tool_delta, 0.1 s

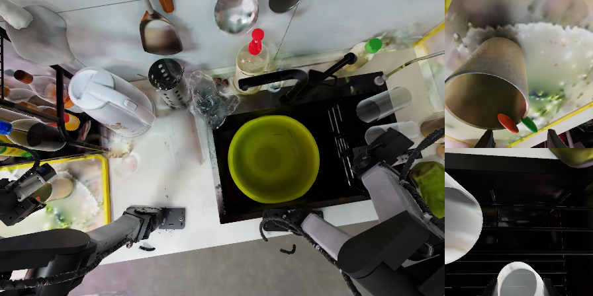R 488 670 41, 64 77 5, 16 -8 -98, 37. L -529 557 -73, -14 99 -10, 75 4 -66, 45. Camera 873, -2 99 13, 100 2 0

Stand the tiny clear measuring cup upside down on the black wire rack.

R497494509498506500463 L508503524499500499499
